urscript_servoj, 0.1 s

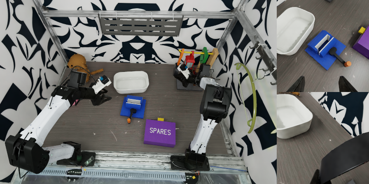R joints -11 119 81 -11 -57 -52, 508 -263 134, 52 75 -41, 85 -51 15, 6. L joints -13 69 61 -44 33 33, 280 143 235, 39 -65 -66, -85 -52 1, 50. Camera -169 -36 925, 56 2 -82, 4 -100 0
servoj([-0.1992, 2.0760, 1.4212, -0.1858, -0.9958, -0.9157]) # right
rq_move(239) # right
servoj([-0.2326, 1.2063, 1.0685, -0.7641, 0.5712, 0.5724]) # left
rq_move(113) # left

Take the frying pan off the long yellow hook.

servoj([-0.1115, 2.0067, 1.3843, -0.0917, -0.8949, -0.7867]) # right
rq_move(255) # right
rq_move(115) # left
